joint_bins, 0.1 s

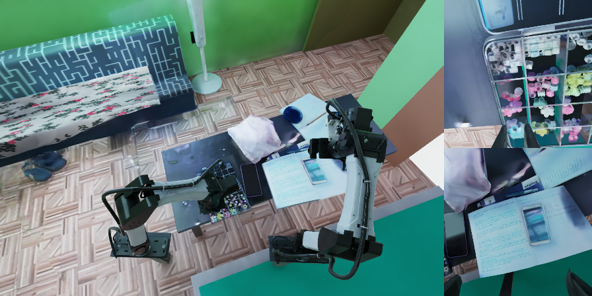R joints -12 78 99 -84 -6 -11, 277 -349 310, 47 1 -88, 2 -100 0, 92. L joints -62 104 67 -56 0 -75, 143 40 39, -2 3 -100, 24 -97 -3, 13. Camera -142 -20 993, 52 2 -85, 3 -100 -1

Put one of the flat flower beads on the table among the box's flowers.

128 128 128 128 128 128 255 128 128 128 128 128 128 0
